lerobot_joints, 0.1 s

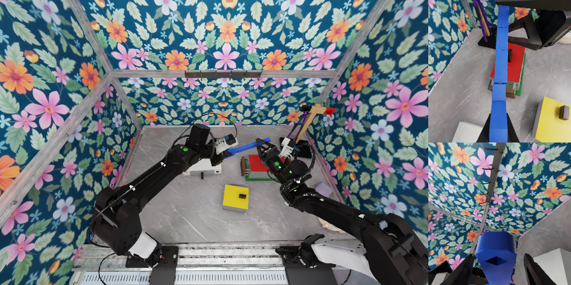R joints 25 74 30 52 -3 70, 370 -129 288, 88 45 12, 26 -27 -93, 56. L joints -31 92 76 -19 33 34, 351 -4 249, 31 -81 -51, -95 -25 -18, 13. Camera -44 63 804, 63 0 -77, 0 -100 0
{"right_j1.pos": 24.7, "right_j2.pos": 73.7, "right_j3.pos": 30.4, "right_j4.pos": 51.8, "right_j5.pos": -2.5, "right_j6.pos": 69.6, "right_grip.pos": 60, "left_j1.pos": -30.5, "left_j2.pos": 91.9, "left_j3.pos": 75.5, "left_j4.pos": -19.2, "left_j5.pos": 32.9, "left_j6.pos": 33.7, "left_grip.pos": 14}

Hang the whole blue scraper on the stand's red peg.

{"right_j1.pos": 24.3, "right_j2.pos": 74.1, "right_j3.pos": 30.4, "right_j4.pos": 52.2, "right_j5.pos": -3.3, "right_j6.pos": 69.5, "right_grip.pos": 61, "left_j1.pos": -30.5, "left_j2.pos": 91.9, "left_j3.pos": 75.5, "left_j4.pos": -19.2, "left_j5.pos": 32.9, "left_j6.pos": 33.7, "left_grip.pos": 0}
